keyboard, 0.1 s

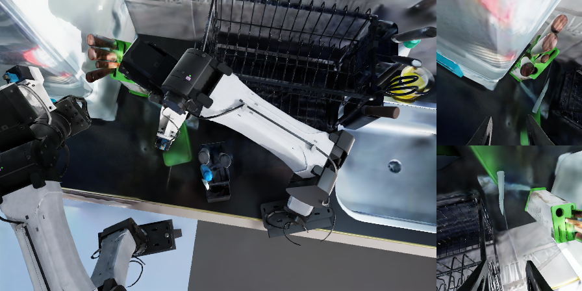R -85 571 286, -15 88 44, -93 -28 25, 44. L -308 561 251, -6 69 72, 91 -27 33, 40. Camera 837, 1 96 28, 100 -1 0

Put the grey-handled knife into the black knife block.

R> a10 f20 s5 k1 l1 L> a3 r3 q1
